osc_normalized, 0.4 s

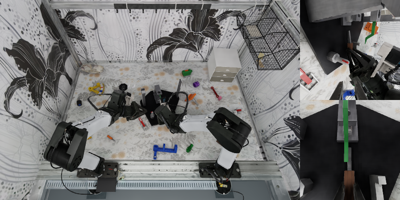R 307 -36 32, 68 14 -72, 23 -97 2, 14. L 278 80 110, 26 -78 -57, 15 -55 82, 16. Camera -125 39 903, 52 1 -86, 0 -100 -1

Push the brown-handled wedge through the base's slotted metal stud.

[0.036, 0.006, -0.008, 0.006, 0.005, -0.006, 1.00, 0.000, 0.000, 0.000, 0.000, 0.000, 0.000, 0.63]
